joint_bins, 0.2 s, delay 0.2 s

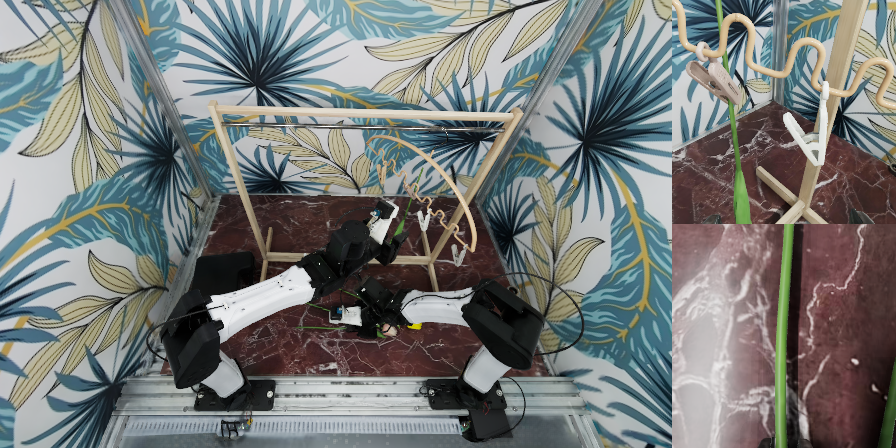R joints 50 97 43 -9 -20 -35, 176 0 14, -1 53 -85, 100 1 -1, 11. L joints -55 90 71 10 -6 -5, 313 -102 329, 64 -75 -17, -74 -66 8, 57. Camera -106 59 879, 62 -2 -78, -1 -100 2

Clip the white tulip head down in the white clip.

128 126 131 124 127 128 14 128 128 128 128 128 128 159
